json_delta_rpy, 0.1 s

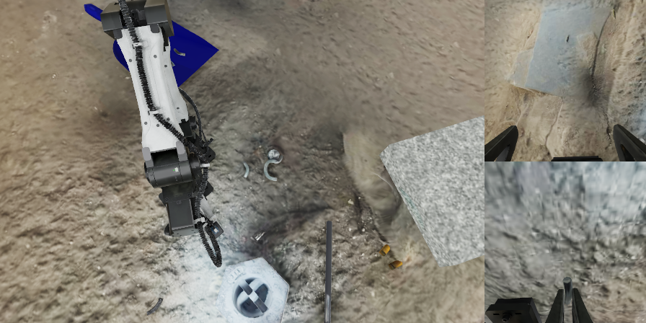R 99 -236 55, -2 -3 -100, 100 -9 -2, 8. L 280 439 308, 46 -2 -89, -2 -100 1, 94. Camera 151 -13 772, -27 -28 -92, -72 69 0

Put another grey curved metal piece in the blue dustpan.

{"right": {"position": {"x": 17.1, "y": -21.0, "z": 1.7}, "rotation": {"roll": 0.2, "pitch": -0.1, "yaw": -8.0}, "grip": 0.00}}
